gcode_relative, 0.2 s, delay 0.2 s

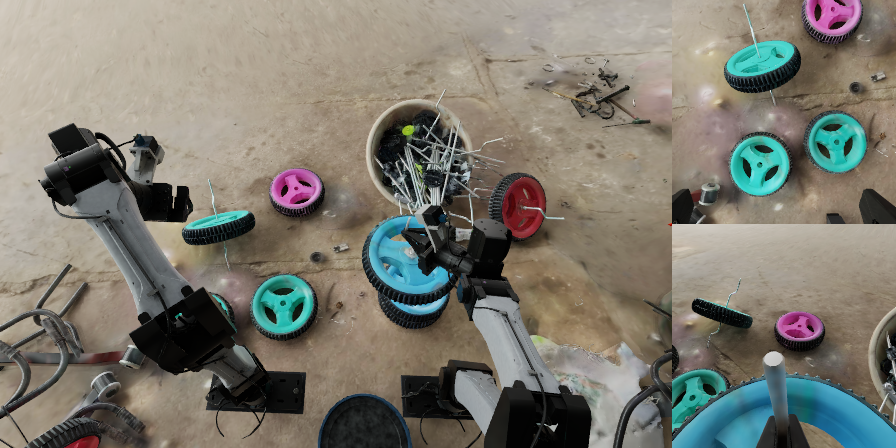R 303 -111 404, 65 69 -32, 72 -69 0, 7. L 283 381 514, 47 -1 -88, -2 -100 0, 95. Camera -116 30 1089, 54 2 -84, 3 -100 -1

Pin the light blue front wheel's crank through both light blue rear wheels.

T1 G91 G1 X3.1 Y0.2 Z-21.4 A0.2 B0.0 C0.8 S0.0
